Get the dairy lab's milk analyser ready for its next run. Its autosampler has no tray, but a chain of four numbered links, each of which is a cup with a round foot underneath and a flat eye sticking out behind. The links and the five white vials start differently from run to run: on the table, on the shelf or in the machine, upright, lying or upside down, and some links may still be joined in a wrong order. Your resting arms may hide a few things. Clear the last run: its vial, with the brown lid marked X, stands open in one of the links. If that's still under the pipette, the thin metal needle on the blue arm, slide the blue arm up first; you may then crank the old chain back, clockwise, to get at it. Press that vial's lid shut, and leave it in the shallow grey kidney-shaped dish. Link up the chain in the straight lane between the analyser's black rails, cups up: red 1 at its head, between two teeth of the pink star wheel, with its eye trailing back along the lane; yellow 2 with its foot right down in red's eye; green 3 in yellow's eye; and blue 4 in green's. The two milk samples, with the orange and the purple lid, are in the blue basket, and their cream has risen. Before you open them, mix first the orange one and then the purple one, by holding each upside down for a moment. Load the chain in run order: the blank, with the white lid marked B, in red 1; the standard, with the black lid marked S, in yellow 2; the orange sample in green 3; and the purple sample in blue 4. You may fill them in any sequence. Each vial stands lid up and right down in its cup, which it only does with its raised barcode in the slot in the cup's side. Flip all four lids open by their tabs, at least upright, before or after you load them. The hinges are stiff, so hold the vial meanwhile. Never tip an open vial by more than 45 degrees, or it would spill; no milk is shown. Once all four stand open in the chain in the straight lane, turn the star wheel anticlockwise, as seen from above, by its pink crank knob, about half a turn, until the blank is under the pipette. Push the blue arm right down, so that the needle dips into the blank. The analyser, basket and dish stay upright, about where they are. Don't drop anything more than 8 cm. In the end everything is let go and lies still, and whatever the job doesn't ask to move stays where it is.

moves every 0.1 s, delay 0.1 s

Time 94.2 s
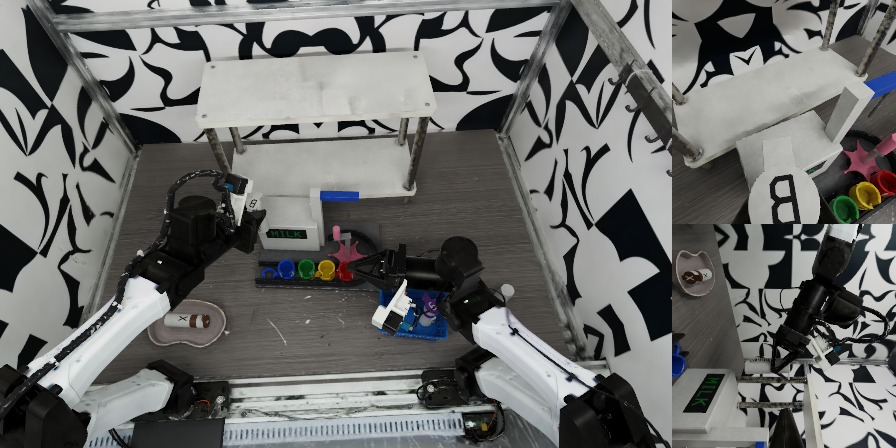C559 R502670328401501513499400501000 L458676362545546577586499449030

R500502501 L546502434498525502490
L545501435499525502490
L545500435499525502490
L541500439500523501490
L538497443500521501490
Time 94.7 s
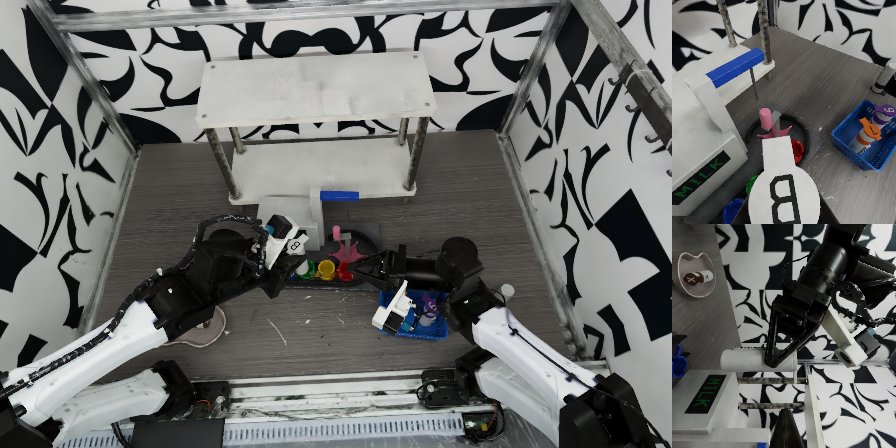C559 R502671327401501512499400501000 L481676336570547554561499421030

L522495465501512500490
L508495486501504500490
L498494500
L495494504
L495494503
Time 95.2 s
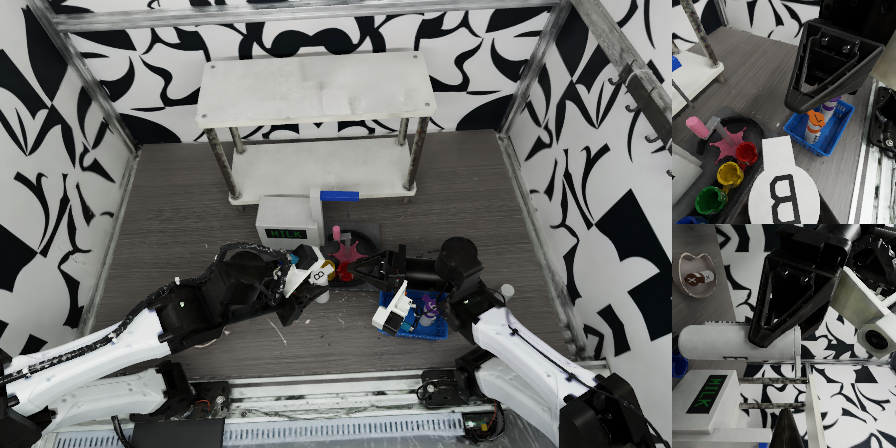C559 R502671327401501512499400502000 L490676324577548541547500412030

L496494503
L496494502
L497494502
L497495501
L498497501
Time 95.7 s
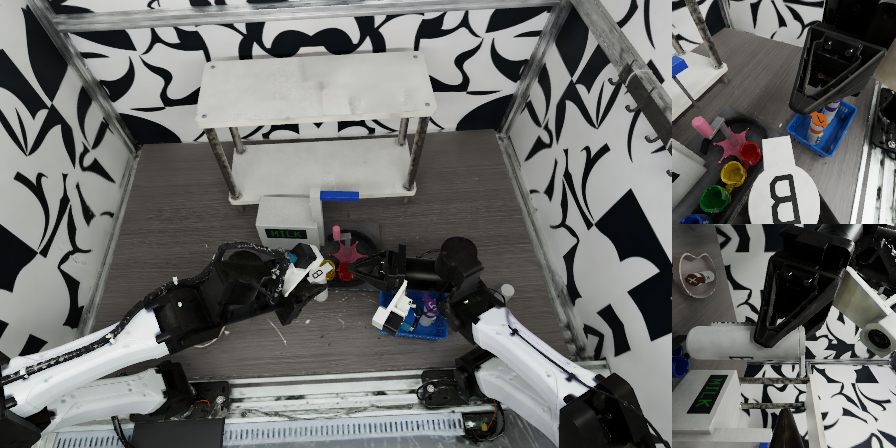C559 R502671327401502512499400502000 L489675324577548542548500412029

hold
hold
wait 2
R489499501500501501500
R478498501500503501500
R471496501501504501500
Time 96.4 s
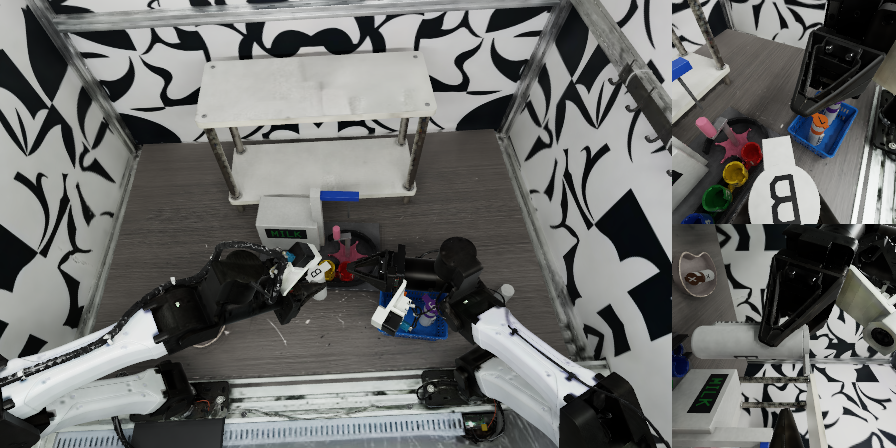C559 R500672327401502513498400502000 L489674324577547543549500413029

R472492504502506502500
R479486508504507503500
R488484508505506504500
R495485507504504504500
R499481503504503504500
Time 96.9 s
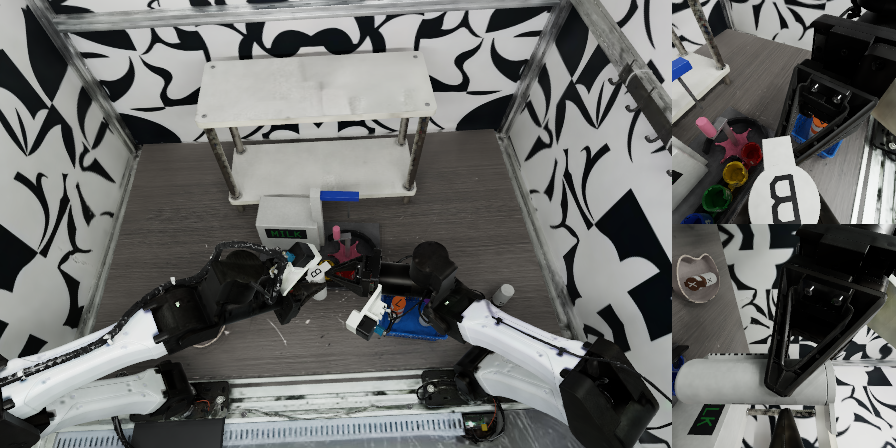C559 R491674327401505516496400505000 L489674324577547543549500413029

R499475500504501504500
R498469498504500504500
R497468496503499503500
R498478495
R498484495 L500503499
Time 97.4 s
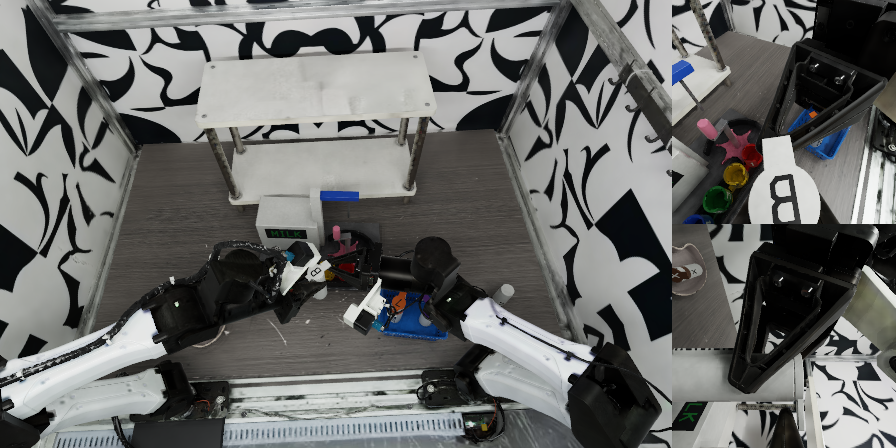C559 R491668328402503518498400503000 L489673325577546543549500413029

R499486495502499503500 L500506499
R498486496503499503500 L500506499
R499486496503499503500 L500506499
R499486496503499503500 L500506499
R499486497503499503500 L500506499
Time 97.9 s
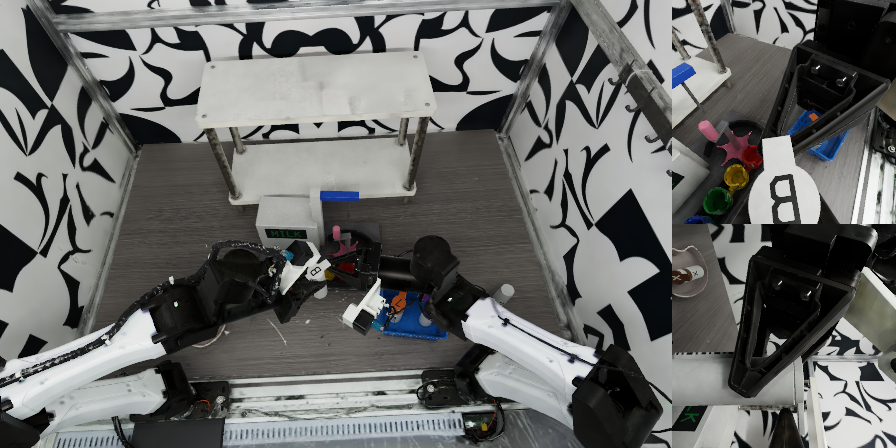C559 R491667328402504518497400504000 L489673325578546544549500413029

R499487497503499503500 L500506499
R499488498503499503500 L500507499
R499490498503499503500 L499508499498501502490
R500491498503499503500 L499509499498500503490
R500491498503499503500 L499509499498500503490
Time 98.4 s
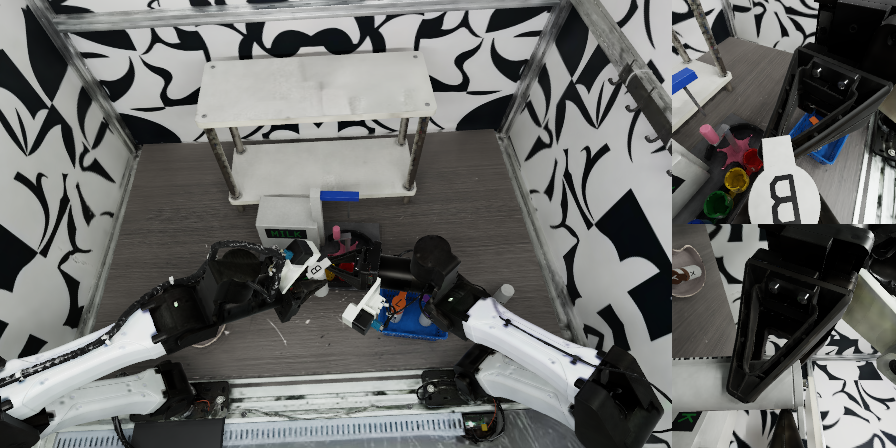C559 R491666328402503519497400504000 L489672325578544544549500413029

R500491498503499503500 L498509499498500503490
R500492498503499502500 L498508499499500503490
R500493498503499502500 L498507499
R500495498 L498507499
R500495498 L498507499
R500495498 L498507499
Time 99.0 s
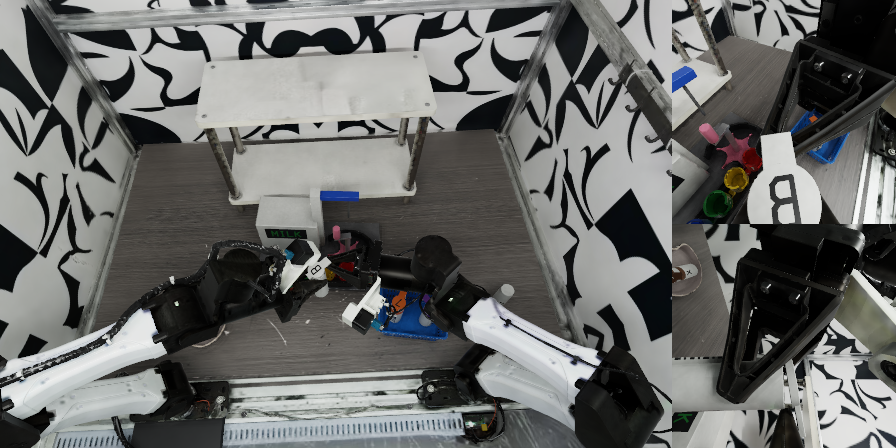C559 R491665328402502519499400503000 L489673325578545544549500413029

R500496498 L498506499
R500497499 L499504499
hold
R500503502
R500505502 L501497501
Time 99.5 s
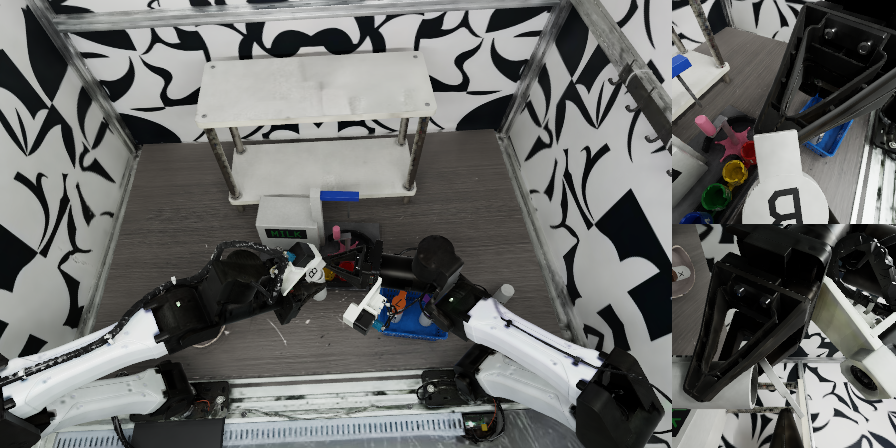C559 R490663327402499517501400500000 L488675324576548543549500413029

R500506502 L501495501
R500507502 L502495501
R500506502 L502495501
R496504497498499498500 L501495501
R492502492498497498500 L501495501
R487501488497496497500 L501495501
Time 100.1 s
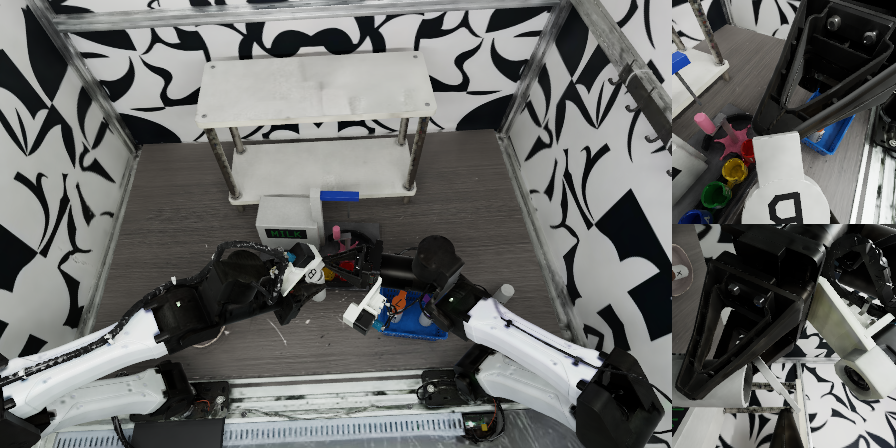C559 R490662327401498517501400499000 L488676324576549543549500413029

R485503486495496495500 L502494501
R484510487494496493500 L501494501
R484517489493497492500 L501495501
R483526491491499490500 L501494501
R483534492490500488500 L502494501
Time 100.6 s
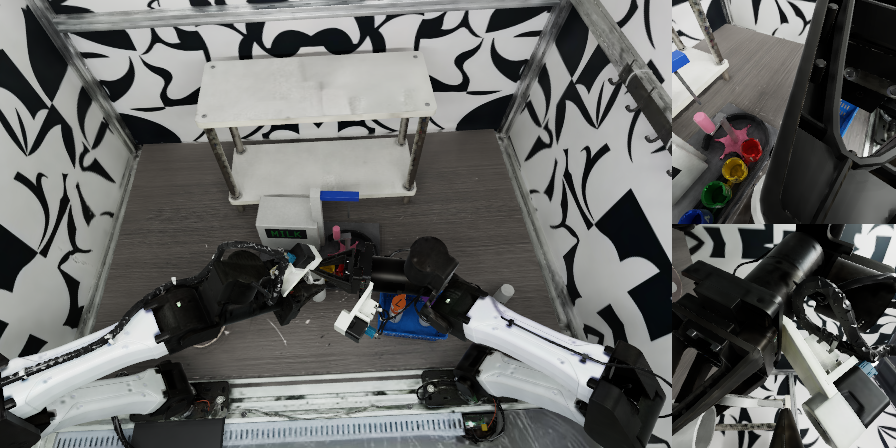C559 R485657321401497512503400498000 L488676324576549542549500413029

R483535492490501487500 L502493502
R481535491491500487500 L503492502501500497490
R484535491491498488500 L504491501501501496490
R488534490492496489500 L507491501501501496490
R491533488492494489500 L509490501501502495490
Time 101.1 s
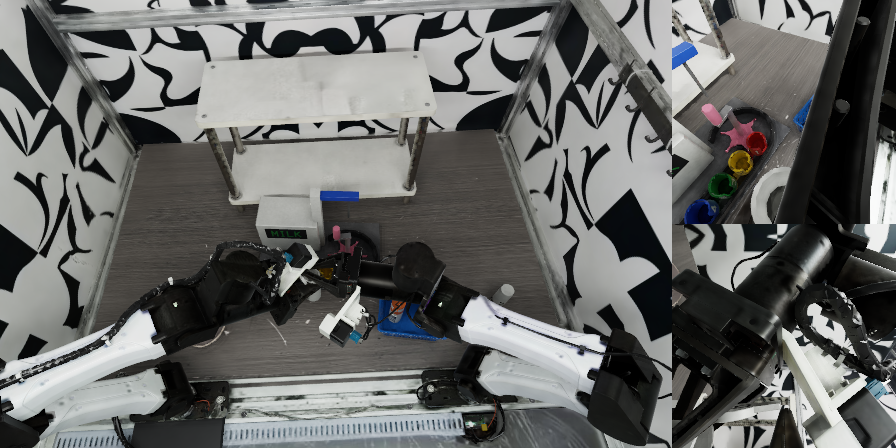C559 R480658320401499516500400500000 L486677325574551544551501414029

R497533496493498490500 L508487500502502494490
R506526510493503491500 L506485499502502494490
R513521520494506492500 L504487499502501495490
R522516519494506493500 L504488499502501495490
R526513515495506494500 L502490499501501496490
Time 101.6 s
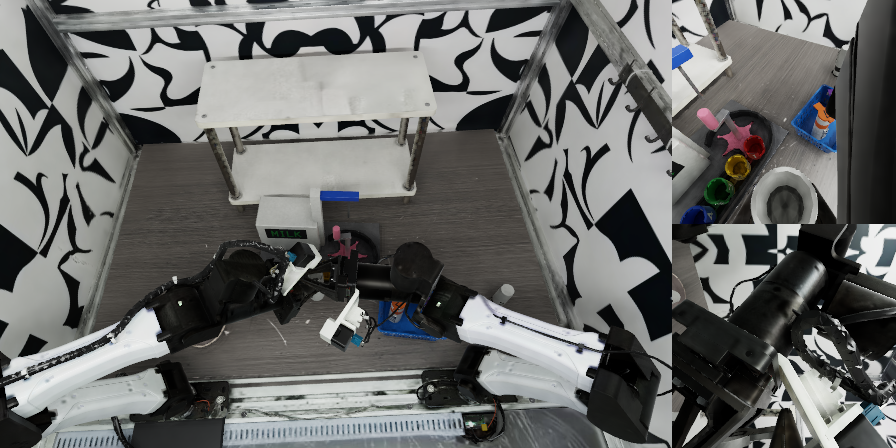C559 R481657319401499513501400499000 L488677325575549544550500413029

R524513506495503495500 L501494499
R520514501495501495500
R515519501494500494500 L498504500
R512523501493500493500 L497505500499499503490
R510524501493501493500 L497505500499499503490
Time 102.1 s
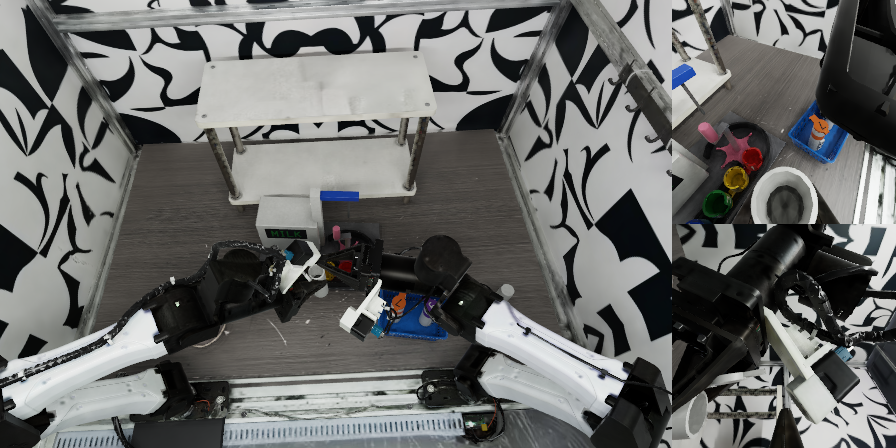C559 R489651322401496517504400496000 L489673325578545544549500413029

R509524502493501494500 L497505500499499503490
R509523502493501494500 L498504500
R509524504493501494500 L499502501
R508525504492501494500
R505526504492501494500
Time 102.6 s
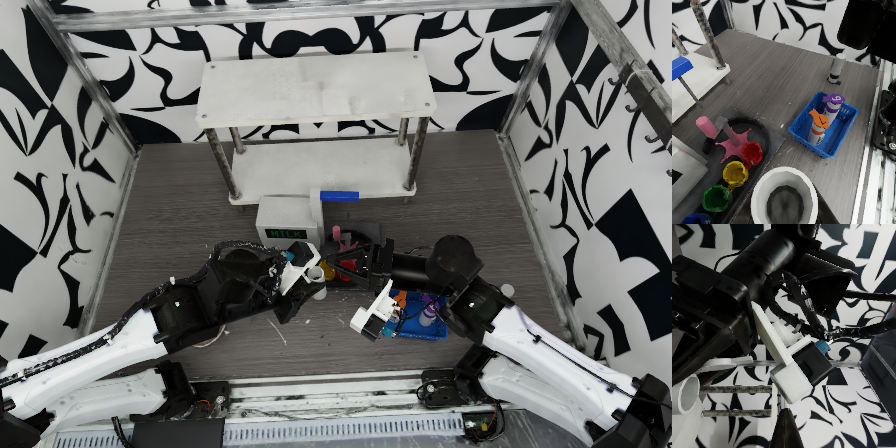C559 R493649321401494516505400494000 L488675325577547543549500413029

R502528504491501493500
R500529505491502493500
R500528506491502493500
R501527506491502494500
R501527506491502494500
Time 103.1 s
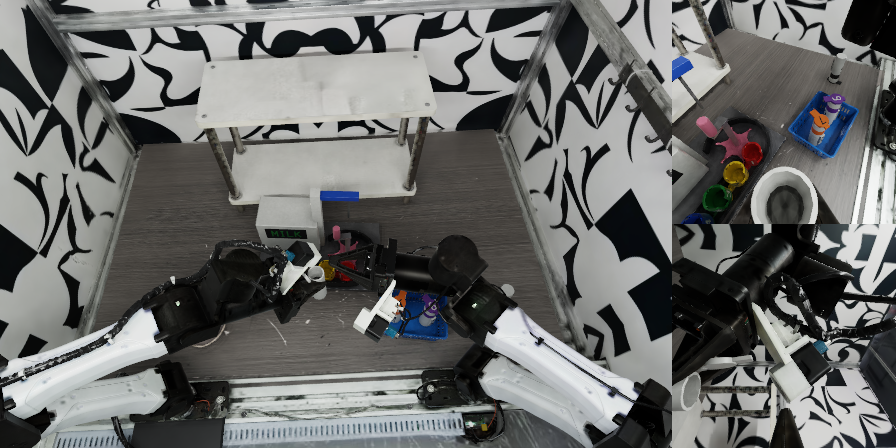C559 R494650320401495515505400494000 L488675325577547543549500413029

R501524505492502494500
R500515503495502496500
R500507502497501498500
R500502501
hold
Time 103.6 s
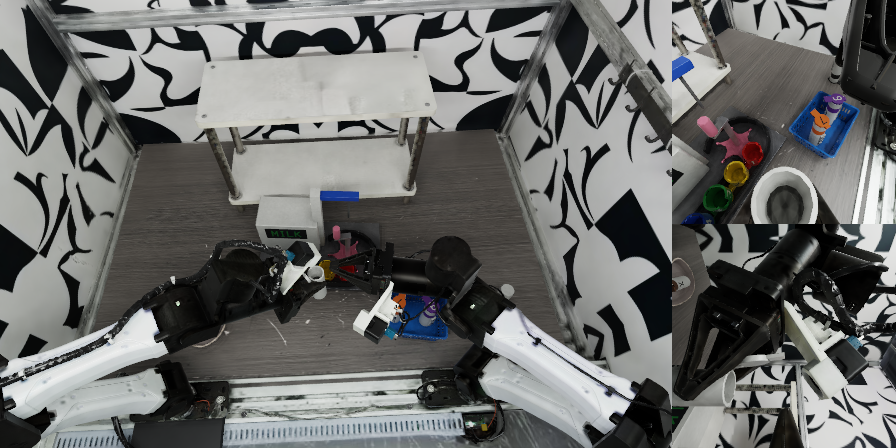C559 R494656321401501516499400502000 L488675325577547543549500413029

hold
hold
hold
hold
R516517510482512494540
R533536520464524487540
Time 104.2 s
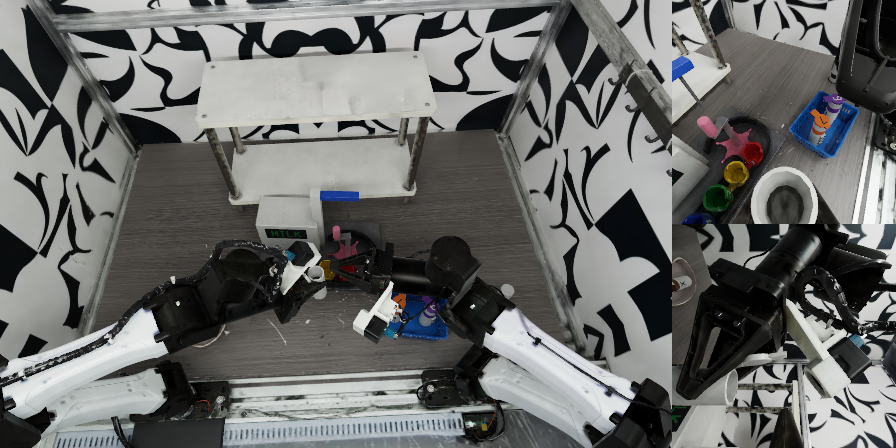C559 R494657322402502518498400504007 L488675325577547543549500413029

R547540523457532485540
R553537521457534486517
R555535516459534488510 L503506523501480497490
R557536511461534490500 L507512546502461494490
R558538505462535491500 L510524553501451495490
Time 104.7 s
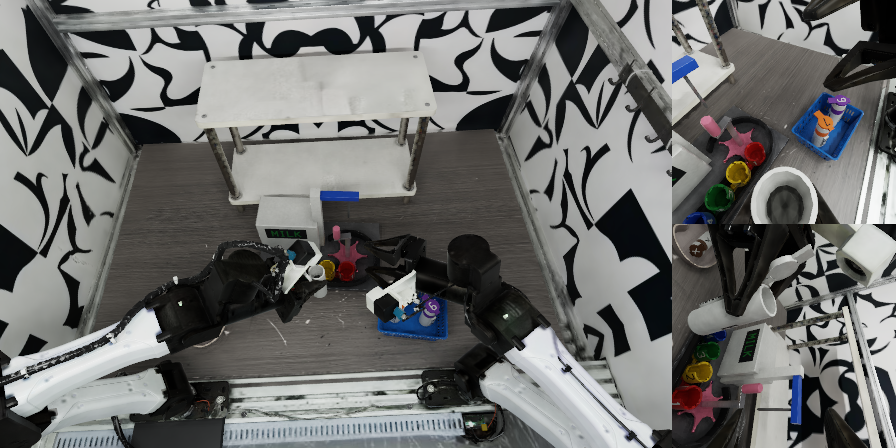C559 R512666330417529548496412547056 L490676327574547548555500416029

R559535500464535492500 L507529553500449496490
R559532497466536493500 L505524549501450495490
R559530495467537493500 L507517547503452494490
R557528491468537494500 L516515545505458494490
R556527490468537495500 L522517542505464494490
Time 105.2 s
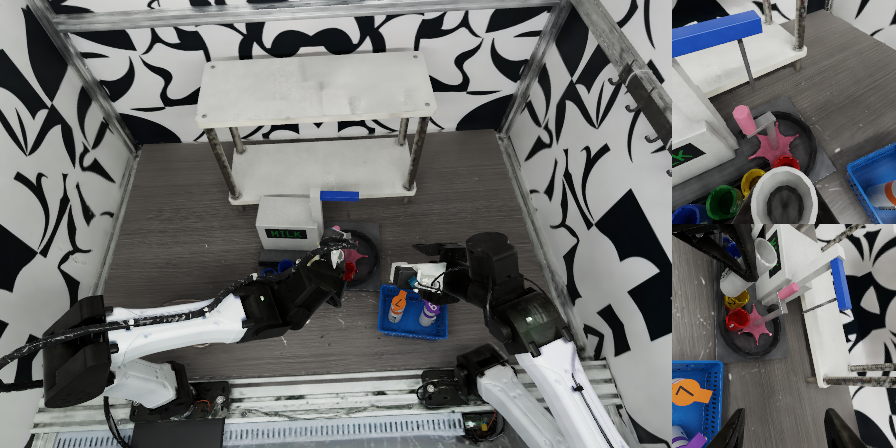C559 R535677333449559563519437575056 L498690344537550578590502456029

R555525489468538496500 L513520530504474496490
R554523488469538497500 L501523517503483498490
R552520487470537498500 L488525506502490501490
R550518488471537498500 L487527503501493503490
R549516489471537500500 L487524501500495504490
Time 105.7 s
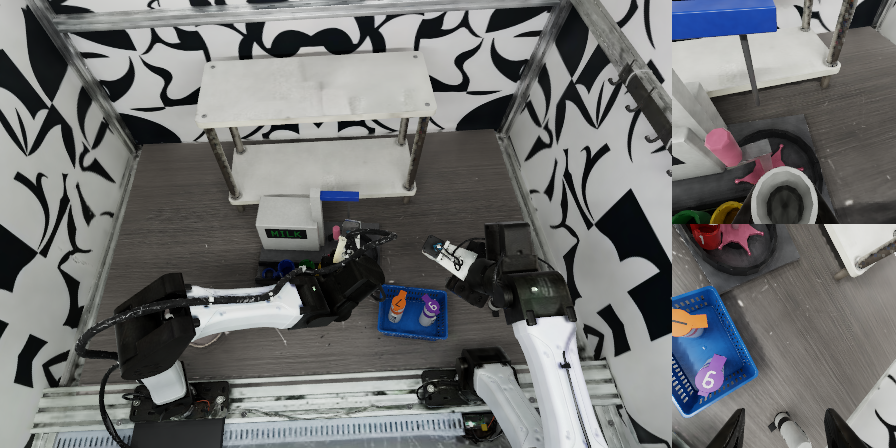C559 R557686333485584552557465574056 L505697353520546586598499478029

R549516491471537501500 L487522500500496505490
R551518492471538503500 L487516500500497504490
R552519494472538504500 L488513500500497504490
R550521493474535506500 L488513499500497504490
R548523493476532507500 L488512499500497504490
